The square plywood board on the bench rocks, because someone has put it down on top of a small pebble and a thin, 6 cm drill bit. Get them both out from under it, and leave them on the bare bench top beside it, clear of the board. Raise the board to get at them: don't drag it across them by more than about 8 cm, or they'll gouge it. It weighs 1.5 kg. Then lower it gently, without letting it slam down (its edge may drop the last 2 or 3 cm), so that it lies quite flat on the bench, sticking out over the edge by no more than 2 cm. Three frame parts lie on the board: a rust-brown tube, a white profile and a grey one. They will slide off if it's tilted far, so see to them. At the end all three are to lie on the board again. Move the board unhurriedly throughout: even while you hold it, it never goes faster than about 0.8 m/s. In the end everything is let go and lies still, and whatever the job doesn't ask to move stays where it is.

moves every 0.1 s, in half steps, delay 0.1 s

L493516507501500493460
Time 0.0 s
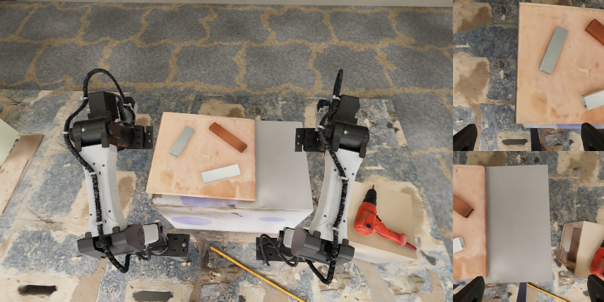C561 R570662348503587549600500494094 L431661351503588548600497498094

L486532514505500486460
L479552527511500474480
L481556537518504467500
L489536543525508468500
L492530548531510468500
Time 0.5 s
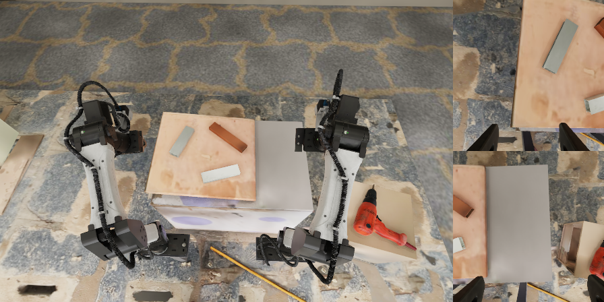C561 R570662348503587549600500494094 L426674353511589544599485505055

L492532554533510466500
L492534548528510468500
L490538551529510467500
L487542557529510464500
L487540548526508467500
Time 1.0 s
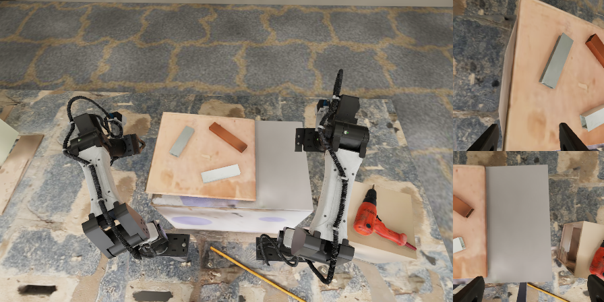C561 R570662348503587549600500494094 L421687359529579554593464504055

L485542550528508466500
L487542551529510464500
L488536547526508467500
L489544545523508464500
L494544544523510461500
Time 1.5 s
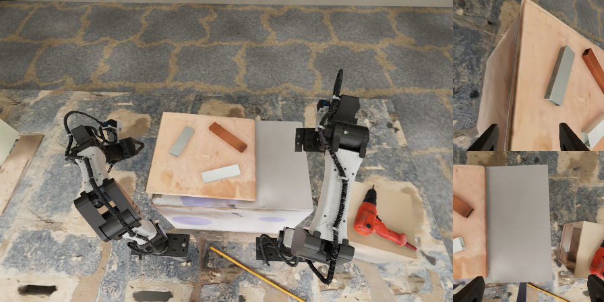C561 R570662348503587549600500494094 L416699365542569559584446502055

L496534535522508466500
L503542531516510460500
L510540530513510457500
L510528524512510464500
L513522521508510466500
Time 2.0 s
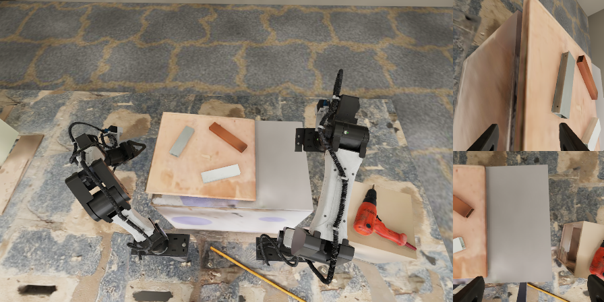C561 R570662348503587549600500494094 L415712370557556560570429500055

L512508520508510469500
L512508522507510467500
L510500515505508474500
L516496510502508475500
L517492508502506475500
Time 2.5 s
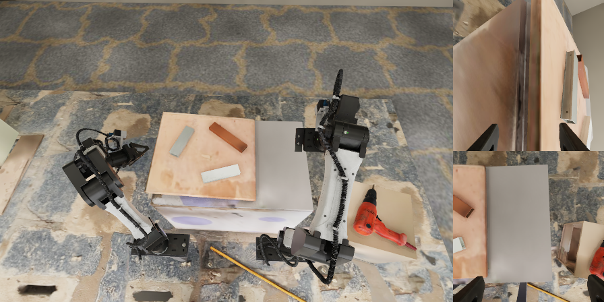C561 R570662348503587549600500494094 L415720373566549557560420499055

L516494510502506475500
L517498505500506475500
L516494504500506475500
L514492505501506476500
L516494504500504475500
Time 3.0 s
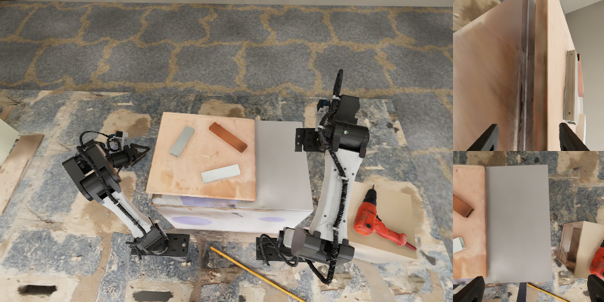C561 R570662348503587549600500494094 L416723374571545554554416500055

L516490504501504479500
L514486503503502480500
L513480504504502484500
L511478505504502484500
L510478504503502486500
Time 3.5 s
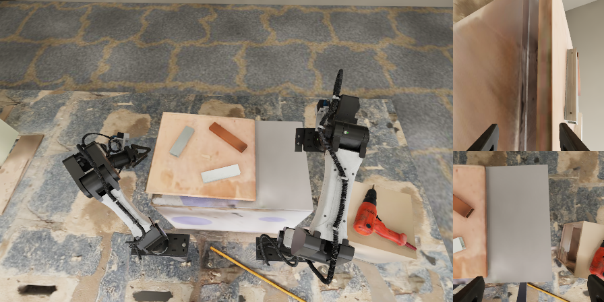C561 R570662348503587549600500494094 L416725374573543553550414500055

L510480504503502486500
L511480503503502486500
L511482503503502486500
L510482504503502486500
L510482504503500486500
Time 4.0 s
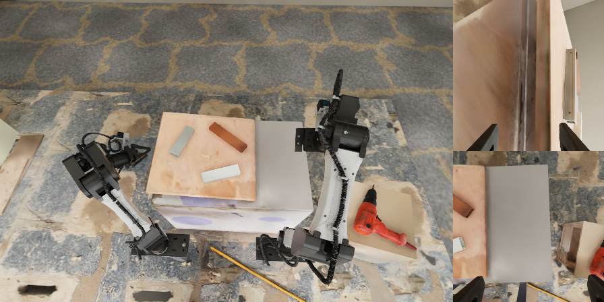C561 R570662348503587549600500494094 L416725374574543553550414500055

L510482504503500486500
L510482504503500486500
L510482504503500486500
L510482504503500486500
L510482504503500486500
L510482504503500486500
L510484504501500487500
L509490503501502490500
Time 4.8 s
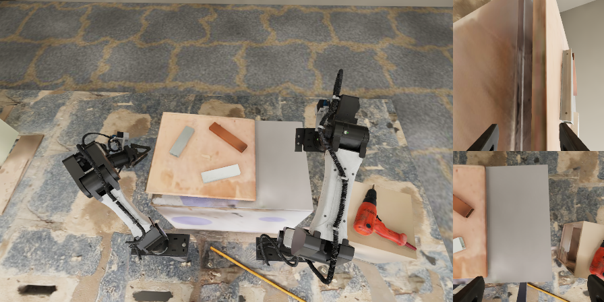C561 R570662348503587549600500494094 L417723375575539553547412499055

L507494501500502494500
L506496500
L504498499
L503498500
L503498500
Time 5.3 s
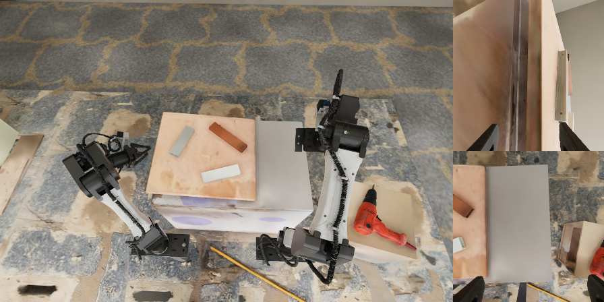C561 R570662348503587549600500494094 L417723375576538553545411499055

hold
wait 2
L514502508
L524504515
L536508523
L541512526
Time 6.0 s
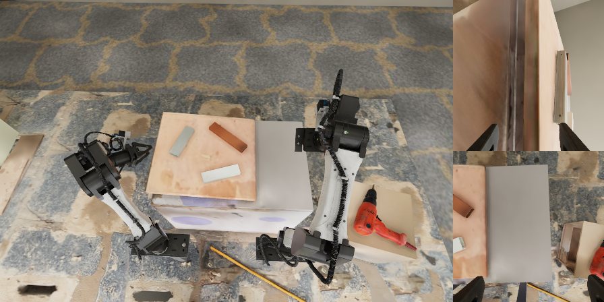C561 R570662348503587549600500494094 L420723377577538552545411498055

L529508519
L522500521504494501500
L515494522506494503500
L516492521506494503500
L516484521509496506500
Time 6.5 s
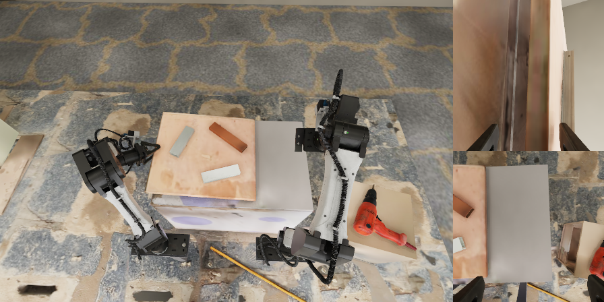C561 R570662348503587549600500494094 L426727379578537550542409502055

L512482520509496506500
L509480517510496507500
L509480517510496507500
L510482515510496507500
L509482514509496506500
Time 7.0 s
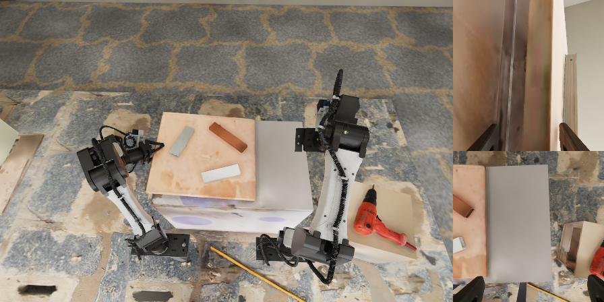C561 R570662348503587549600500494094 L430728382578537551542409502055

L507482510509498506460
L507480507506500506460
L511478503506500503465
L510486501506502508472
L506500500504500513474
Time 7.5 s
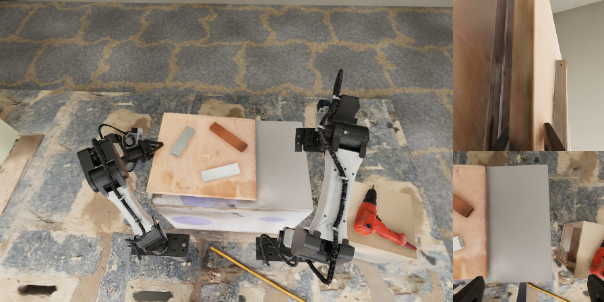C561 R570662348503587549600500494094 L430726383578533553539408501027

L503504500502500516475
L503504500502500516475
L503504500502500516490
L503504500502500516490
L503504500502500516490
L503504500503500514490
L501504501503500514490
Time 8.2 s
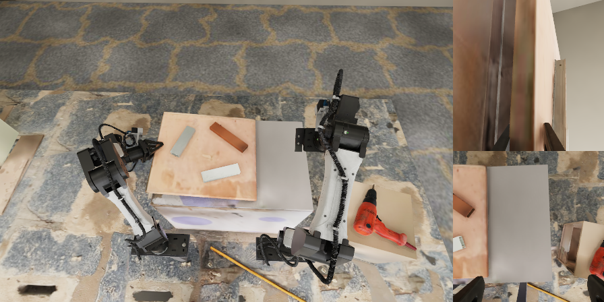C561 R570662348503587549600500494094 L430725383578533553538408500026

L501502501503500514490
L501502504503500514490
L501502504503500514490
L499502504502500513490
L499502504502502513490
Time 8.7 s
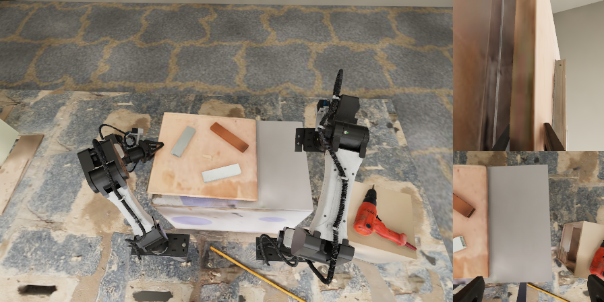C561 R570662348503587549600500494094 L431725382578533553538408500026

L500492506503502517490
L501480504503502520490
L503462506505502524490
L506446506505502530490
L514436505505502532490
L521432504505502532490
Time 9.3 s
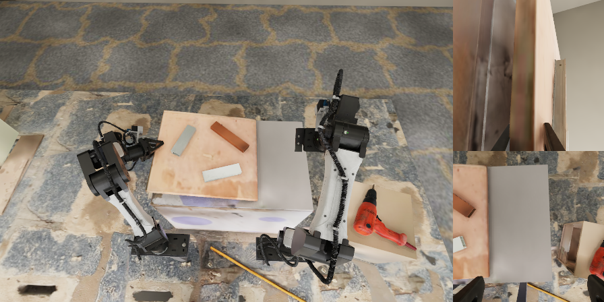C561 R570662348503587549600500494094 L432721382577536553543409500026

L544448501505500530490
L565464499503500525490
L581482497503500520490
L585494501504500515490
L567498506504496513490
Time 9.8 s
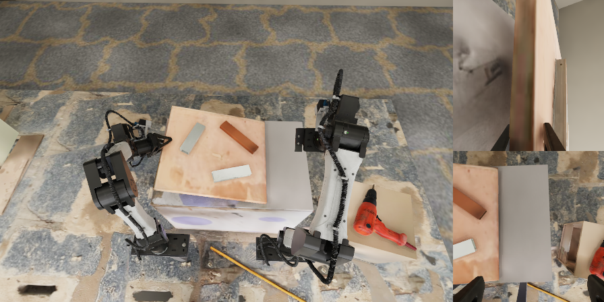C561 R570662348503587549600500494094 L444712380574543551551414499027

L562498507504494513490
L561494512506492511490
L554494513506490511490
L560494513506490511490
L565494513506490508490
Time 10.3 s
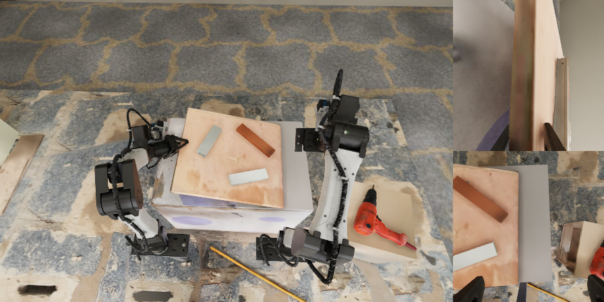C561 R570662348503587549600500494094 L461713378575545548552415498027

L557494513506488508490
L561494512506488508490
L564494512506488508490
L557494513506488506490
L561498512506488506490
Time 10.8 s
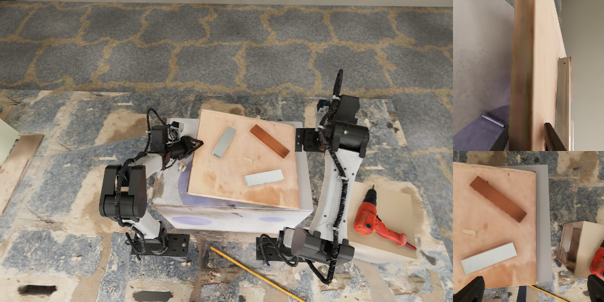C561 R570662348503587549600500494094 L478713377574547548554416498028

L564500512504488504490
L557500513506488503490
L560502513506490503490
L557504513506490503490
L554506516504492501490
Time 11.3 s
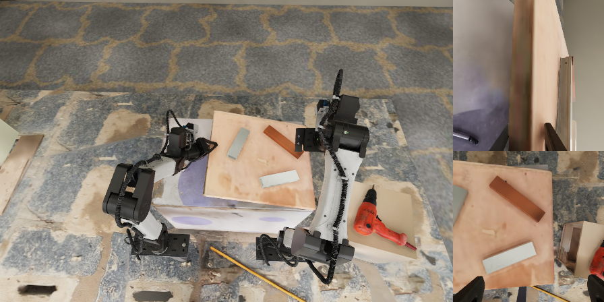C561 R570662348503587549600500494094 L490714375573548549556417499029

L540504519506492500490
L527504524506490500490
L522500524506492500490
L520500525506492500490
L516498527506492500490
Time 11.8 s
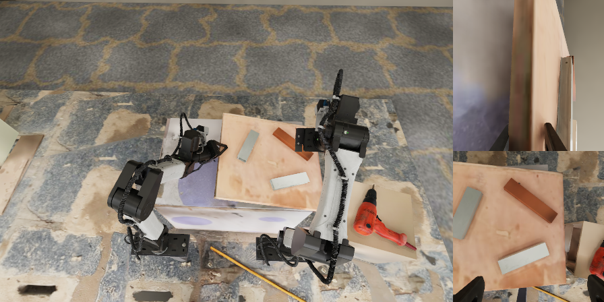C561 R570662348503587549600500494094 L499716373572549549556417499029

L515498528507492501490
L515496528507492501490
L515496528507492501490
L515496528507492501490
L509496531507492501490
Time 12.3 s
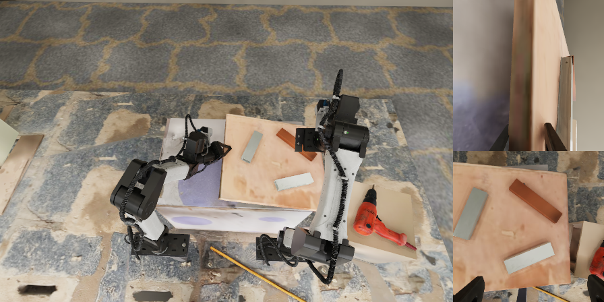C561 R570662348503587549600500494094 L503717373572549549556417499029

L503494531507492501490
L499494533507492501490
L499494533507494501490
L496494533507494501490
L498494531507494501490
L496492533507494501490
L496492533507492501490
L496494533507492501490
L496494533507492501490
L496494533507494501490
L496494533507494501490
L496494533507494501490
L496492533507492501490
L498494531506494503490
L496492530506492503490
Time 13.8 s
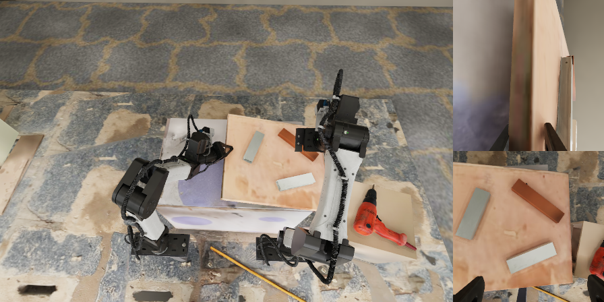C561 R570662348503587549600500494094 L505717373572548549556417499028

L495492528506492503490
L492492528506492503490
L492492528506492503490
L492492528506492503490
L493492527507492501490
L493492527506492503490
L492492526506492503490
L490492524506492503490
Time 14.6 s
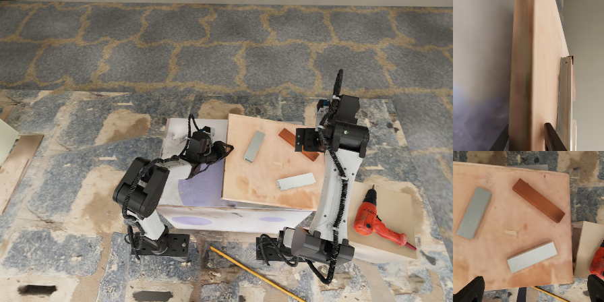C561 R570662348503587549600500494094 L505717373573548549556417499028

L490492524506492503490
L490492524506492503490
L490502524506492503490
L490510524506492503490
L488522524507492501505
L486534523506492503500
L483540520506492503508
